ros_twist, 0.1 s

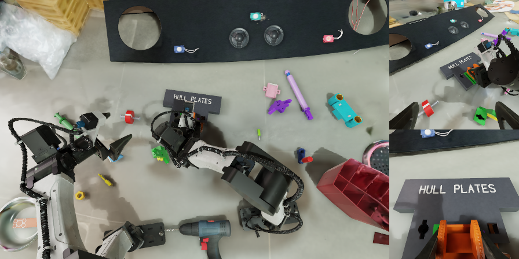R 384 -6 56, 81 -24 -54, -30 -95 -2, 44. L 324 209 223, 57 -74 -35, -79 -62 1, 94. Camera 87 17 829, 30 -5 -95, -15 -99 0

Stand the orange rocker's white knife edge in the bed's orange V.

right_twist: {linear: {x: 0.002, y: 0.001, z: -0.005}, angular: {x: -0.02, y: -0.04, z: 0.00}}
right_gripper: {position: 0.000}
left_twist: {linear: {x: 0.000, y: 0.000, z: 0.000}, angular: {x: 0.00, y: 0.00, z: 0.00}}
left_gripper: {position: 0.094}
